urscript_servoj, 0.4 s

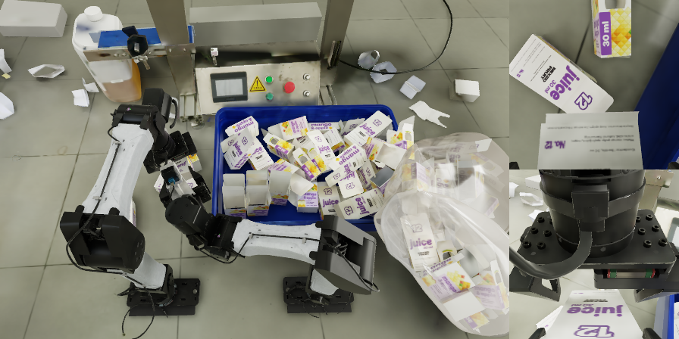R joints 72 89 56 18 47 5, 252 158 246, 89 41 -19, 43 -90 11, 63. L joints -5 93 92 -77 3 -30, 329 186 201, 20 -6 -98, 41 -90 14, 93. Camera -87 -17 875, 49 -3 -87, -2 -100 2
servoj([1.2592, 1.5597, 0.9740, 0.3096, 0.8130, 0.0851]) # right
rq_move(84) # right
servoj([-0.0820, 1.6186, 1.6002, -1.3443, 0.0475, -0.5227]) # left
rq_move(3) # left

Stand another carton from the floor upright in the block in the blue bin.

servoj([1.2489, 1.4521, 1.0788, -0.1470, 0.7585, 0.2586]) # right
rq_move(90) # right
servoj([-0.0532, 1.6844, 1.8206, -1.5306, 0.0387, -0.6401]) # left
rq_move(1) # left
